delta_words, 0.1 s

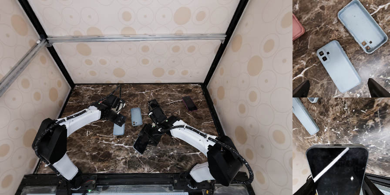R -13 763 331, -57 82 1, 73 50 -47, 71. L -186 785 475, 15 92 35, 87 5 -49, 94. Camera 885, 0 77 64, 100 0 0

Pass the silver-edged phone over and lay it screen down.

R left 22 up 46 away 31 tipaway 5 ccw 4 tipleft 18 close 12 L right 15 up 32 away 8 tipaway 15 cw 11 tipright 4 open 1
